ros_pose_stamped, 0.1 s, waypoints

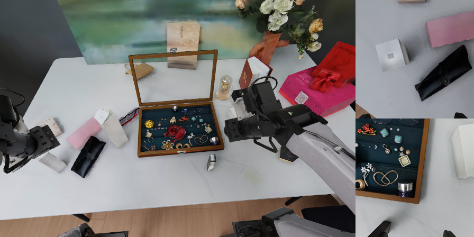R 292 -201 183, 49 11 -87, 15 -99 -4, 53. L 253 403 213, 36 26 -90, 59 -81 0, 76. Camera -13 0 696, 58 -3 -82, -7 -100 -2
right_pose: {position: {x: 0.2919, y: -0.2011, z: 0.1827}, orientation: {x: -0.964, y: -0.068, z: -0.254, w: 0.039}}
right_gripper: {position: 0.0530}
left_pose: {position: {x: 0.2529, y: 0.4031, z: 0.2133}, orientation: {x: -0.926, y: -0.301, z: -0.217, w: 0.071}}
left_gripper: {position: 0.0760}

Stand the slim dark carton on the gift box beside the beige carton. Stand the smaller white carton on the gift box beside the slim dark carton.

right_pose: {position: {x: 0.2439, y: -0.1857, z: 0.1806}, orientation: {x: -0.968, y: -0.036, z: -0.249, w: 0.016}}
right_gripper: {position: 0.0534}
left_pose: {position: {x: 0.2492, y: 0.4307, z: 0.1987}, orientation: {x: -0.886, y: -0.392, z: -0.225, w: 0.104}}
left_gripper: {position: 0.0754}
